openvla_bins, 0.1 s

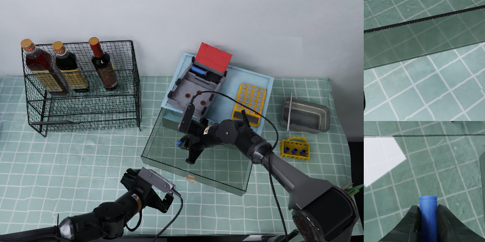R 5 69 839, -54 21 81, 32 -84 43, 14. L -77 180 795, 34 -16 93, 84 50 -23, 99. Camera 937, 1 -43 -90

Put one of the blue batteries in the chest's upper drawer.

128 130 132 128 128 128 22 128 128 128 128 128 128 255
